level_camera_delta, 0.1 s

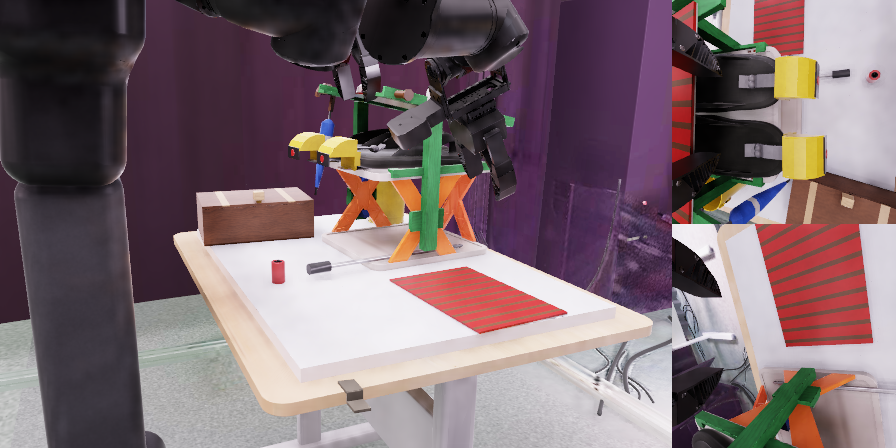R 245 171 927, 33 85 41, -34 -30 89, 74. L 45 47 1108, 20 97 10, -44 0 90, 80. Camera 336, 0 24 97, 100 0 0

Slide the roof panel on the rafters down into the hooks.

R514529495492498496501 L514505507500500500501
